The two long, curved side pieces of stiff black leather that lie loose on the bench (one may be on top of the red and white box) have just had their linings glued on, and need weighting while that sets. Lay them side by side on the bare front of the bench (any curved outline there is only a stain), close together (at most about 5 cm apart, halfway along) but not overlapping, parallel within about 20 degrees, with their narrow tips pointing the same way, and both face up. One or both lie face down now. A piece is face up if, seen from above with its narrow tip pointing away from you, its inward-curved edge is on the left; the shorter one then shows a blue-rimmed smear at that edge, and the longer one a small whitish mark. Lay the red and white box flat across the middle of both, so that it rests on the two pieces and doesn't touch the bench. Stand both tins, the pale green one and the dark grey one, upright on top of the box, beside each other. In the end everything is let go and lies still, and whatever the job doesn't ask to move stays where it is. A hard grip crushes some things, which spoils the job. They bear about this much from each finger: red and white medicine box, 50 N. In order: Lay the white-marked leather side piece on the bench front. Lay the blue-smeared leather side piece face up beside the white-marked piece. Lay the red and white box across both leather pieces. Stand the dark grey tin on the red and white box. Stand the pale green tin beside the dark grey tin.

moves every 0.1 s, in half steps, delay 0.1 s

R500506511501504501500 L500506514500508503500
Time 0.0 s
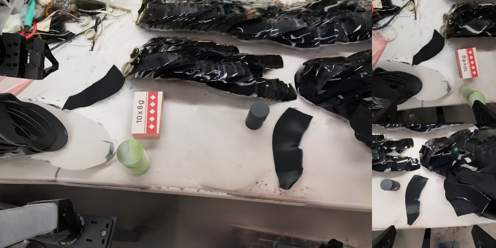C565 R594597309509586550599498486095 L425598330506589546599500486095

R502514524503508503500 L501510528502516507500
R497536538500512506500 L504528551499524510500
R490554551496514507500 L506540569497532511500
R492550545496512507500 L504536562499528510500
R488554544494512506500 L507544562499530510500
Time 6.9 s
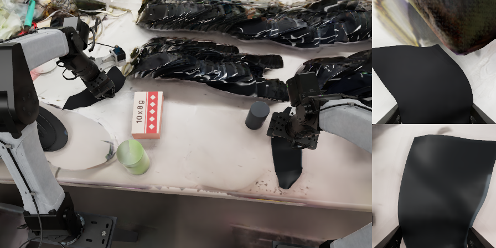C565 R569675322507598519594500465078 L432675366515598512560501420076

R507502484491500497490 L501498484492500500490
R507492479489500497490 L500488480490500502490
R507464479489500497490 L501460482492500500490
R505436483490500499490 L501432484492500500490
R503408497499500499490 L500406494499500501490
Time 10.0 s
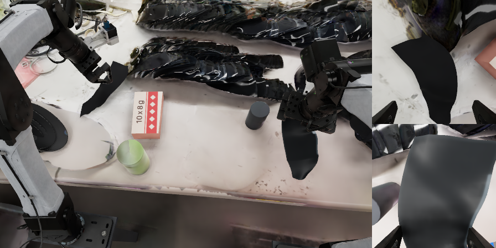C565 R568650324508598518594499467078 L434655366522597512568494427094

R427482510496488499490 L506512508492470473500
R425500506491488497490 L506516508494474477500
R425514503490488496490 L506518511494478480500
R417518503491486495490 L503524511494480483500
R438518501493492496490 L503524511495484487500
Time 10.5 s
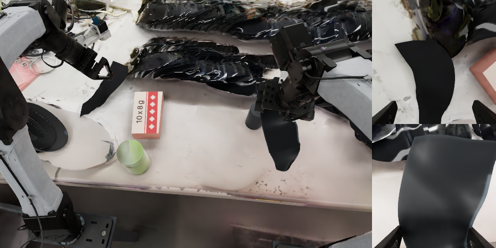C565 R552644327505598521598500479078 L434655367532594514578482440094

R436516503496492496490 L504532510496488490500
R432514504497492497490 L507540507494492492500
R417514506500488497490 L509546508496494493500
R427516504499490499490 L507546507494496494500
R431526503500492497490 L510550507494496494500
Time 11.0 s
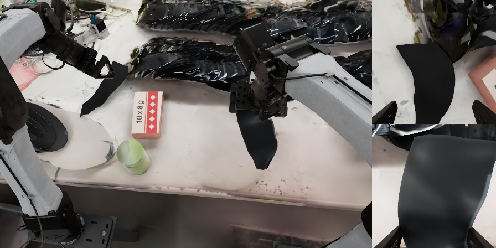C565 R537644328503598521599500489078 L435656368535592516580479444094

R431536506501492499490 L513552507496498496500
R427540507503490500490 L514554505496498496500
R429560507503490500490 L513554504
R441576510504494501490 L517552505
R458574509 L517546505
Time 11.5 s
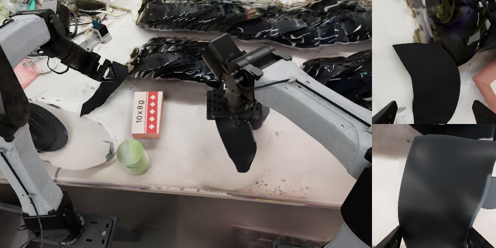C565 R524649328500598522600500498078 L436661369536592515581477446094

R479592499500500497490 L514544505
R493600496498502496490 L514544505
R497594494 L513544504
R498588496497502494490 L514546503494500497500
R497582497 L513548501493500499500
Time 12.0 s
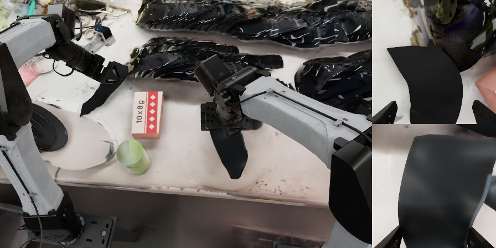C565 R522662327501598521600499499078 L437664369536592516581478446094

R497572494497502497490 L511546500493500499500
R500564492 L510542498493500499500
R498550493 L508536500
R498542493497502497490 L507532498
R500536492 L507532498
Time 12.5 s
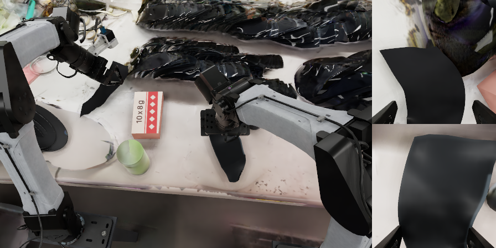C565 R522670327501598521600499499078 L438667369536592514581477446094

R501534490496502496490 L506530497
R500532489496502496490 L504530498
R501532487494502494490 L504526498
R501532487494502494517 L503518497
R501532487494502494517 L503506500
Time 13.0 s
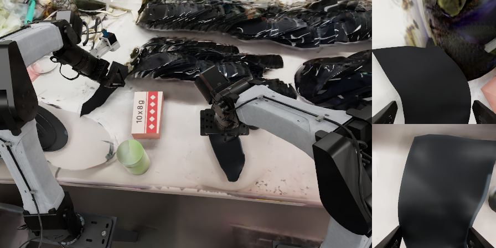C565 R521670327501598521600499499079 L439670369536592512581475447094

R504528487494502494514
R505518486496500496500 L500496503
R507496487496500496500
R510480487494500494500
R507450490496500496500
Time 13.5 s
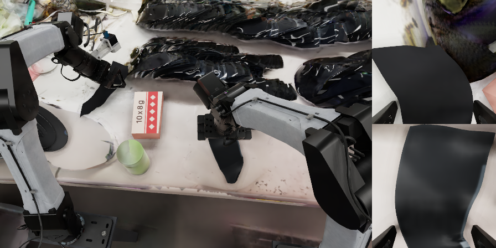C565 R522674325504598518600497499094 L439671369536592512581475447094

R503428494
R500426500
R499422501
R499424501506500503500
R497426503506500503500
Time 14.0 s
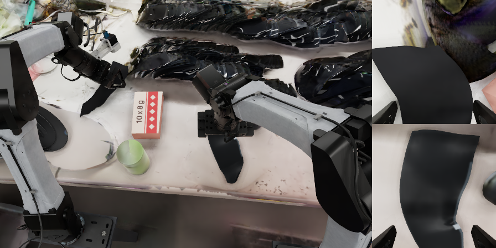C565 R523668324505599515600495499094 L439671369537592512581475447094

R497432503507500504500
R497436503506500503500
R497446503506500503500
R497448503506500503500
R497448503507500504500
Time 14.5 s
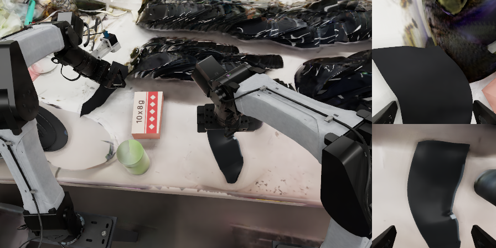C565 R522662325505599516600495499094 L439671369537592512581475447094

R496446504507500504500
R496442507509500505500
R496448507509500505500
R496454504509500505500
R497460503507500504500
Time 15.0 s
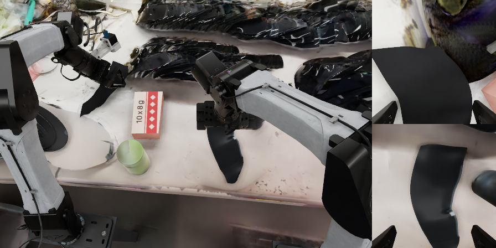C565 R522659325505599516600496498094 L439671369537592512581475447094

R497462503507500504500
R497462503507500504500
R497462503507500504500
R497466503507500504500
R497478503
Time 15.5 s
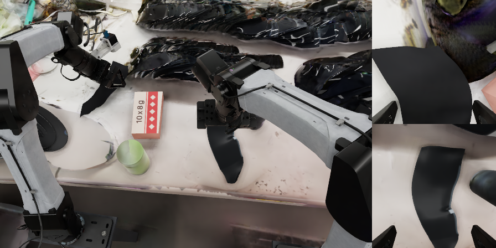C565 R522656326503598518600497498094 L439671369537592512581475447094

R499492501
hold
R501506499
R500506500
R500506500
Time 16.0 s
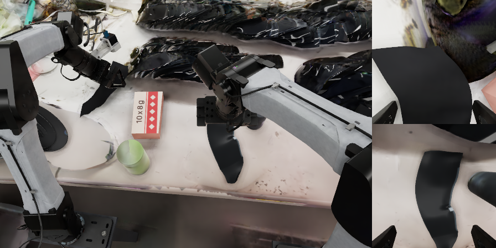C565 R521653326502598520600498498094 L439671369537592512581475447094

R500506500
R500506500
R500506500
R500506500
R500506500
R500506500 L500500500501500499463
R501506499 L500500500501500499463
R501506499 L501500499500500500479
R501506499 L503500500500500500481
R501506499 L501502496500500500481
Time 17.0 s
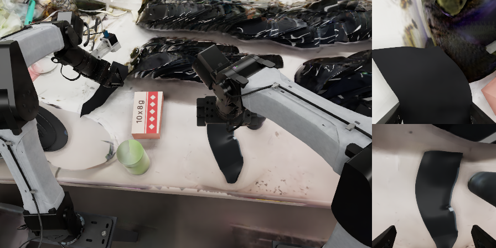C565 R521653326502598520600498498094 L439671369537592512581475447076

R501506499 L500502494497500500481
R501506499 L500492489
R501504499 L501482484494500500490
L500458486494500500490
L500432489
L500412497
L500400503504500501490
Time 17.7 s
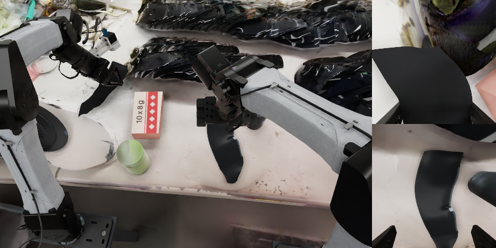C565 R521654326503598520600498498094 L439667368537592509581473447076

L499410501506500500490
L500428497506500500490
L500454492
L501472490
L500478492
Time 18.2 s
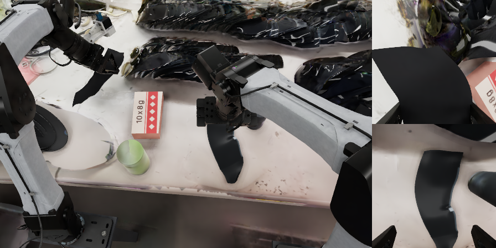C565 R521654326503598520600498498094 L439656370537592512581474447076

L500478497
L500478497
L499478499
L500480500
L500484500
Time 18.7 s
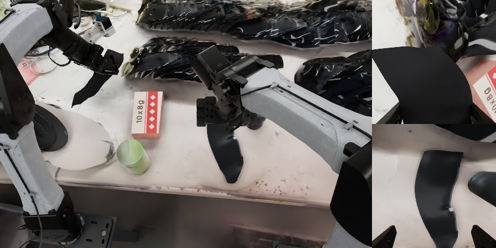C565 R521654326503598520600498498094 L439655369537592511581474447076

L501492501
L499498501
hold
hold
hold
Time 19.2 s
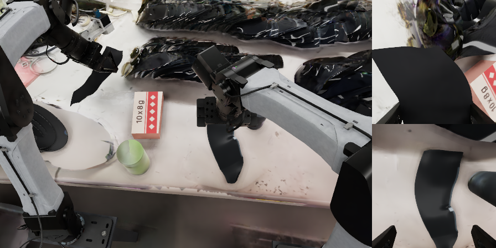C565 R521654326503598520600498498094 L439653369537592513581475446076

L500504500
R487502510503502508500
R476502522506504517500
R465504536511508529500 L500504503500498500490
R459506546512512539500 L502502507
R454504556515516548500 L510494518504490496490
R455500565517518555500 L518488528508484494490
R453490569520516558500 L536474540512476487490
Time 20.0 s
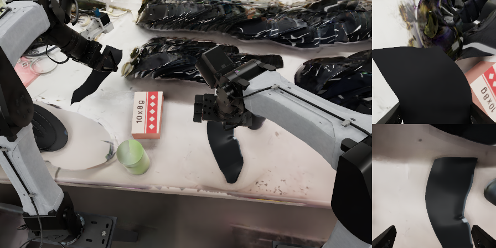C565 R517657330490597523599512493094 L439652370537592514581475448076

R453482569520514558500 L553458551518474484490
R457474559519510549500 L550456546517476486490
R459466555521508545500 L555446544519476483490
R463464550519506543500 L555438544519476480490
R466460550519506543500 L562432548522476477490
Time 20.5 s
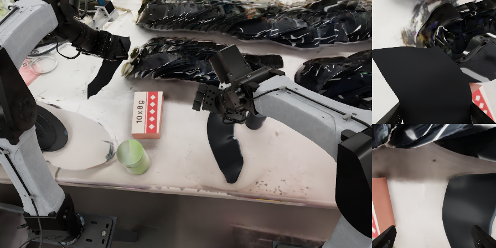C565 R513660338469590531592537485094 L448647377541588525585472456076

R474458544518504536500 L550444537519480480490
R474450547522502543500 L549446536518482478490
R474444553524502550500 L547448532517484477490
R477434556528502557500 L552446530517484477490
R479418560534500563500 L557444530518484476490
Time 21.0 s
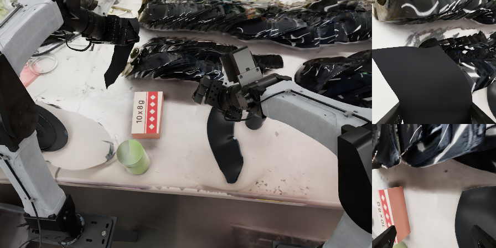C565 R512660343454581537582555483094 L458637383548579538586466462076

R478408554537498560500 L567440525518484470490
R480398547537494557500 L573436525520484464490
R480392541536492552500 L571438524520484464490
R487386531539490552500 L577438518520486459490
R493384524542488551500 L581436511519488454490
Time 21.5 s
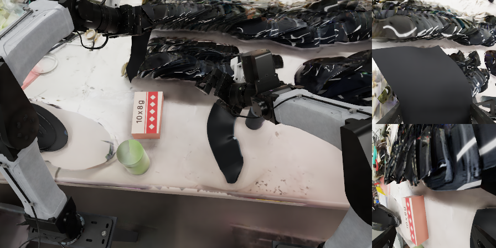C565 R512656350436561546563576486094 L471629385557568547582455465076

R495388517539488546500 L569442508518490459490
R500378511543484544500 L569436503516492457490
R503368503548480546500 L571432496517492453490
R506376497545482540500 L562436493515494459490
R512374487546478539500 L565430485515496456490
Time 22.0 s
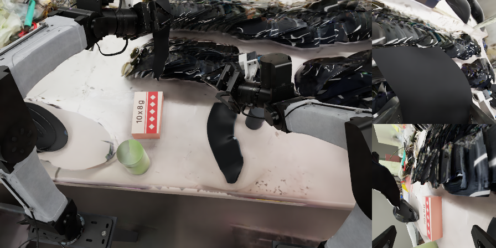C565 R514649351423540549544590497094 L485623382569552551571438467076

R515372476550476537500 L565422482517498453490
R514378471549476533500 L553430479516500457490
R520380456552472530500 L556430471516502454490
R526378441556468529500 L557430466515504450490
R523390444551472524500 L546440469513504457490
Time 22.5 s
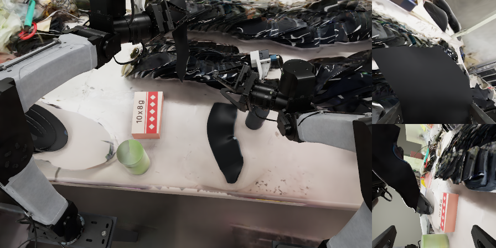C565 R518640346413518546527595513094 L496617376579534551555424466076

R527400434551472519500 L546446464513508457490
R530408423553470514500 L543452458513508454490
R525420427545474510500 L536460460512508459490
R524430432544478506500 L536464446510510457490
R517438433541480503500 L534464438510514455490
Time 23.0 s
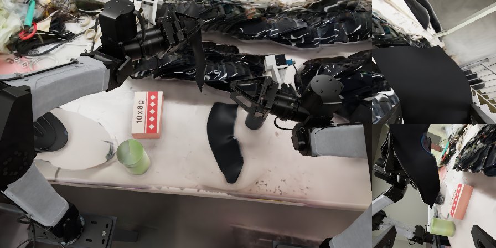C565 R525633336407502538514595529094 L505615368587517546535414464076

R512446445537482502500 L526470447509510462490
R505450460533486501500 L523476439506512462490
R497454472530490501500 L517480439505512463490
R492460476525492499500 L514494436502514466490
R488462480523492500500 L510498443501512473490
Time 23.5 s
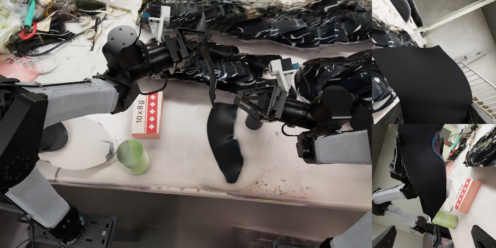C565 R526630330405498532510592538094 L511614355593500538515408464076

R487462488521494498500 L506500453501510476490
R484462488521494498500 L502502460501506482490
R484462488521494498500 L501506467501506484490
R487462490520494500500 L501508473501504487490
R490464493520496500500 L500508480500502489490
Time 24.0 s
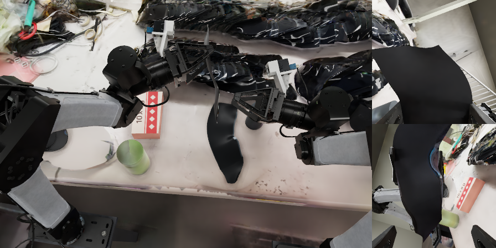C565 R524630328405497530510591540094 L512614347595491531503406465076

R491464495520496500500 L500510483500502492490
R490464496520496500500 L500512483498502493490
R491462497520498500500 L498516482498502493490
R490462499520498500500 L500520480498500493490
R493462499520498500500 L500518486
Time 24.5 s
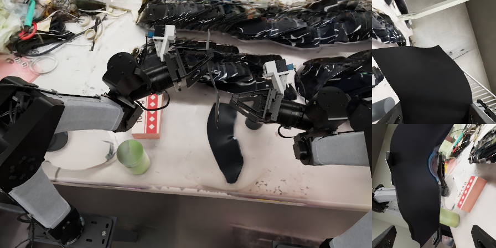C565 R523630328404498529510591540094 L513615344595489529499406466076

R494462500520498500500 L498512493
R497460500520498500500 L497508497
R497460500521498501500 L496508499
R497460500521498501500 L496508499
R497460500521498501500 L496510499
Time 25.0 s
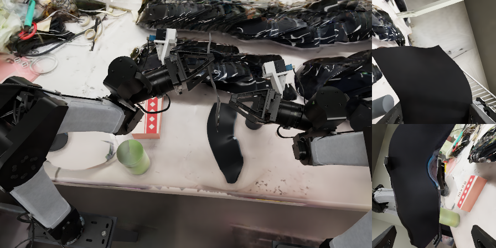C565 R522630328404498528510591540094 L513616342595488528498406466076

R496462499518498501500 L496508499
R497472497516498501500
R498484496510498501500 L499496501
L499494501
hold
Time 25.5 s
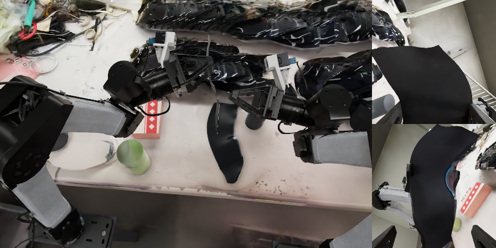C565 R522624328404494528509587548094 L513617342595487528497406466076

R499506499
R500508500 L500504503
R500508500
R500508500
R500508500
R500508500
R501506501
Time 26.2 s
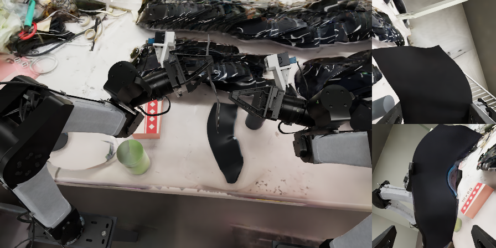C565 R522624328404494527508587549094 L513617342595486529497406466076

R501506501
R493506507497504500500
R488506513499506501500
R471506519499506501500
R464506523
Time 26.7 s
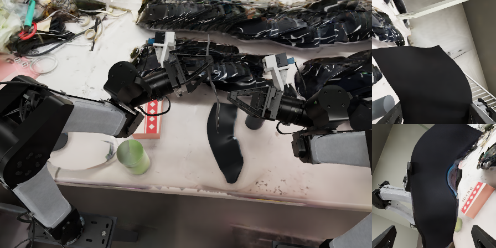C565 R520625328404494527508587548094 L513617342595486529497406466076

R471500522501506501500
R475498520503506500500
R481500520501506499500
R479498519
R479500516
